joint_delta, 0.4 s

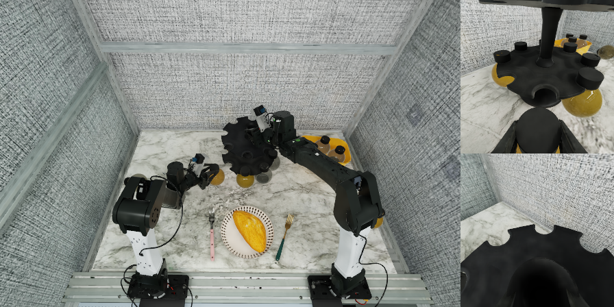R joints 24 113 94 -4 -15 -5, 519 -18 252, 70 61 -39, 65 -76 -1, 38. L joints -7 109 39 55 43 6, 419 136 118, 62 -77 -19, -77 -63 7, 40. Camera -126 66 888, 63 0 -77, 0 -100 0

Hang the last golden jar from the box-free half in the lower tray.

R500500500500500500494 L471525541491498500495
